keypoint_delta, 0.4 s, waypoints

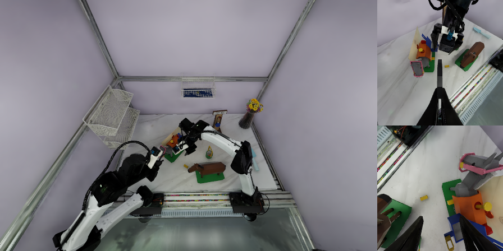R -29 716 382, -42 90 -11, -61 -19 77, 64. L -144 612 251, 47 64 61, 79 1 -61, 6. Camera 892, 1 77 63, 100 -1 0

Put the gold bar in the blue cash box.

R488551488585504498543532470 L501499500495500503504500497
